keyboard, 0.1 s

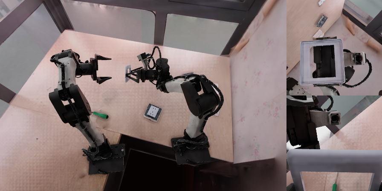R -89 657 496, -99 4 12, 12 68 72, 86. L -192 612 497, 88 36 32, 9 -77 63, 94. Camera 865, -2 88 48, 100 2 0

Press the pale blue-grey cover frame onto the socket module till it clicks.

R> d18 f13 s17 i1 e1 l6 x40
